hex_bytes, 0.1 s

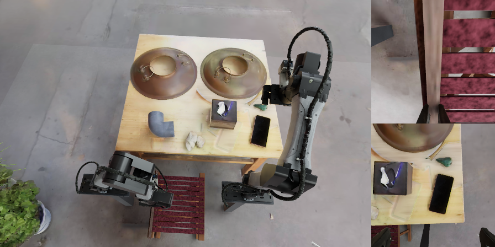R 331 653 450, 5 89 45, 100 -1 -7, 93. L -144 1102 164, -1 100 -1, 100 1 -5, 12. Camera 1437, 1 88 47, 100 -1 0

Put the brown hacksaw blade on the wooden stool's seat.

8008008008008008000008008007FA800800800FFF
